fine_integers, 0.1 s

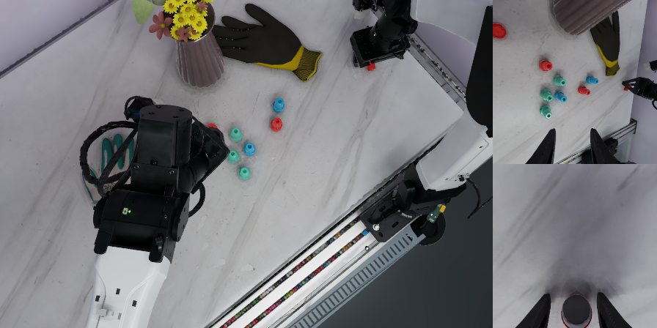R 286 -446 14, 3 -2 -100, -34 -94 1, 48. L 299 -44 191, 28 -51 -81, 3 -84 54, 36. Camera 151 -5 773, 14 -11 -98, -61 -79 0
28568,-44567,1428,30803,-5401,560,4755,29939,-4388,19055,25507,1405,3478,3621

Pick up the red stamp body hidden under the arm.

29002,-44965,1869,30764,-5145,718,1280,29049,-4875,19127,25314,693,3075,3748
